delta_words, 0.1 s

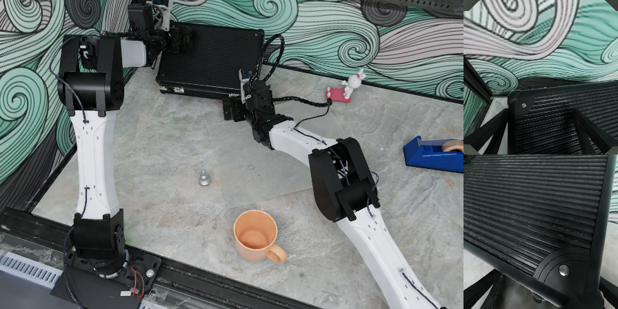R 33 686 706, -23 40 89, 97 1 25, 96. L -160 567 864, 38 33 86, 92 -11 -37, 96. Camera 703, 0 81 59, 100 0 0

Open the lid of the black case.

R left 28 up 7 near 9 tipaway 2 ccw 5 tipleft 2 L right 28 up 57 near 30 tipaway 9 cw 5 tipright 3
